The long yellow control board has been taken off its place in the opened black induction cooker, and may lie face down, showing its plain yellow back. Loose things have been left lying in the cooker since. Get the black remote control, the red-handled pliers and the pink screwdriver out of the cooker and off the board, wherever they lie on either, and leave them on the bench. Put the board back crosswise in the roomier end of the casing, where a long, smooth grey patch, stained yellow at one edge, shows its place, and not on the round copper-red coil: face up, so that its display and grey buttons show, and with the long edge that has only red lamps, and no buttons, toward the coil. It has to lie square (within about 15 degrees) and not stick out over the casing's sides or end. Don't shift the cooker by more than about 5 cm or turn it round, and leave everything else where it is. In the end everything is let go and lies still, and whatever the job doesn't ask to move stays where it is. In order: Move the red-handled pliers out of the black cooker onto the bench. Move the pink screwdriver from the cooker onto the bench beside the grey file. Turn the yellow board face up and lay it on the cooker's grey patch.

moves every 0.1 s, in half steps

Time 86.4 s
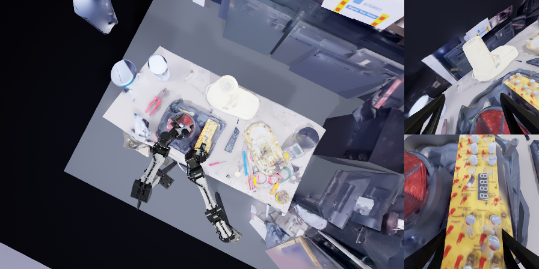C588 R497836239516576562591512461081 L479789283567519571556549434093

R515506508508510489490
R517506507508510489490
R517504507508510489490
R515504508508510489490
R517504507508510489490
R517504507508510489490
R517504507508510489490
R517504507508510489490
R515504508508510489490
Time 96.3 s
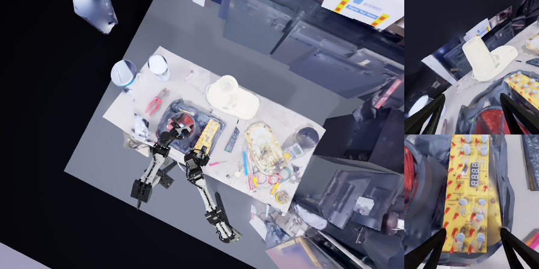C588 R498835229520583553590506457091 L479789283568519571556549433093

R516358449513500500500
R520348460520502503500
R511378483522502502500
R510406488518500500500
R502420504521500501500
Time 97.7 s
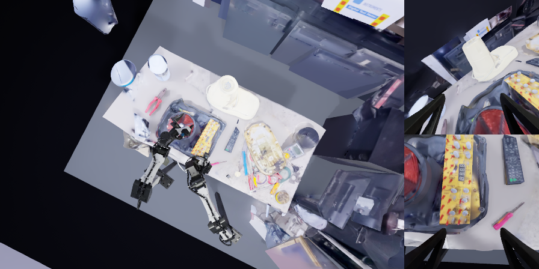C588 R502825220521584550589505455091 L479789283568519571556549433093

R496416513523498501500
R498420513523500501500
R500434513521500501500
R503456514515502499500
R506480515510502497500
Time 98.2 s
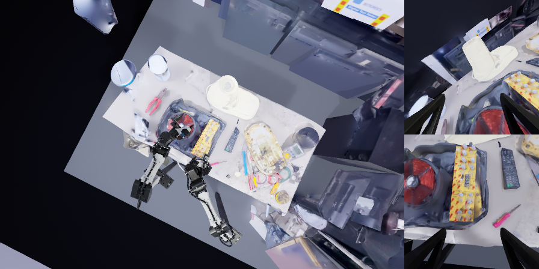C588 R501816220518581556590510457091 L479789283568519571556549433093

R504488516507502496500
R504488516507502496500
R504488516507502496500
R504488516510502497500
R504488516507502496500
R503490514508500498500
R503490514508500498500
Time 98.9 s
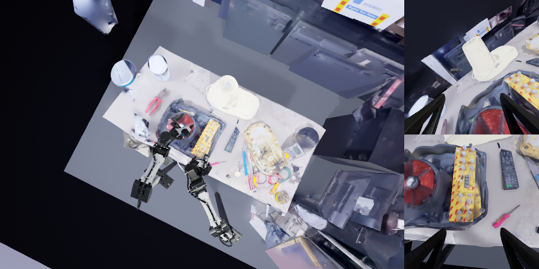C588 R501815220519581556590509457091 L479789283568519571556549433093

R503490514508500498500
R503490514508500498500
R503490514508502498500
R503490514508502498500
R501490515508502498500
R501492515506502499500
R500492513506502499500
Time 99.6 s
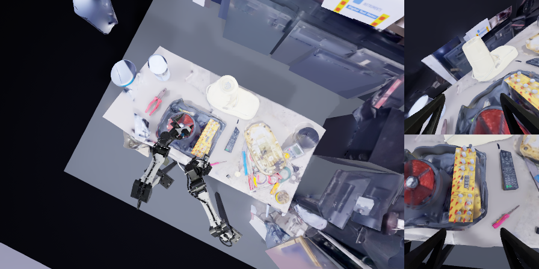C588 R501815220519580556590509457091 L479789283568519571556549433093

R500492513507500501500
R500492513506500499500
R500492513506502499500
R500492513507502501500
R500492513507502501500
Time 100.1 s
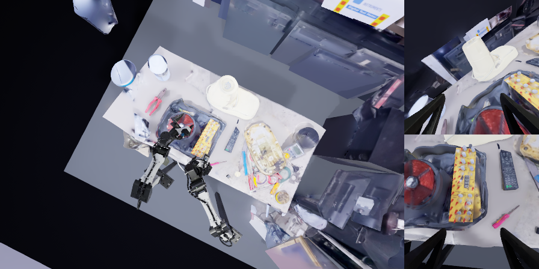C588 R501815220519580556590509457091 L479789283568519571556549433093

done
